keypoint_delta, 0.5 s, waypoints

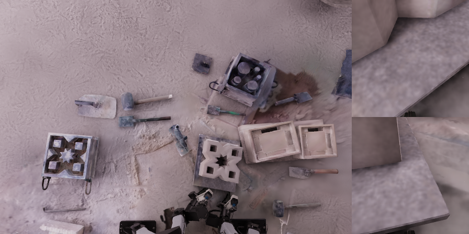R 398 1368 -294, 33 48 81, 92 1 -38, 0. L 252 1358 -266, 59 56 58, 69 3 -72, 0. Camera 1377, 6 99 12, 100 -6 0

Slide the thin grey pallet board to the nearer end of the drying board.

R504483509505481508504482507 L493496501
